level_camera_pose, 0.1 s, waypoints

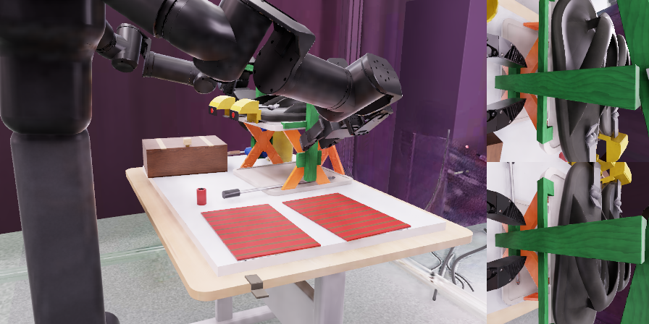R 169 212 1015, -35 57 74, 90 -1 43, 47. L 48 210 1263, 36 56 -74, -90 0 -44, 47. Camera 336, 0 24 97, 100 0 0
R542553504465557574590499543047 L512553566536556426410500456047

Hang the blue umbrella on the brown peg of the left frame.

R544550498464557574590499544048 L509549571536556426410500457048
